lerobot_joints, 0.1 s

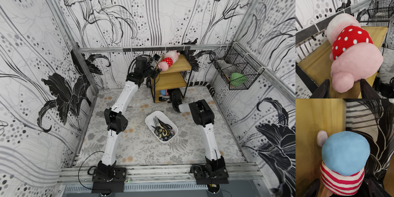R joints 17 139 85 35 6 -88, 617 -134 61, 93 17 -32, 32 5 95, 77. L joints -25 134 148 -30 18 18, 563 -17 378, 71 -66 -26, -71 -67 -24, 46. Camera -128 55 874, 65 0 -76, -2 -100 -3
{"right_j1.pos": 16.8, "right_j2.pos": 139.4, "right_j3.pos": 84.8, "right_j4.pos": 35.4, "right_j5.pos": 6.5, "right_j6.pos": -87.5, "right_grip.pos": 87, "left_j1.pos": -24.7, "left_j2.pos": 133.8, "left_j3.pos": 147.8, "left_j4.pos": -30.0, "left_j5.pos": 17.7, "left_j6.pos": 17.9, "left_grip.pos": 52}

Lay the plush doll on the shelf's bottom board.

{"right_j1.pos": 17.0, "right_j2.pos": 139.2, "right_j3.pos": 84.4, "right_j4.pos": 35.0, "right_j5.pos": 7.0, "right_j6.pos": -87.1, "right_grip.pos": 86, "left_j1.pos": -23.8, "left_j2.pos": 124.8, "left_j3.pos": 136.6, "left_j4.pos": -26.5, "left_j5.pos": 18.7, "left_j6.pos": 17.7, "left_grip.pos": 52}
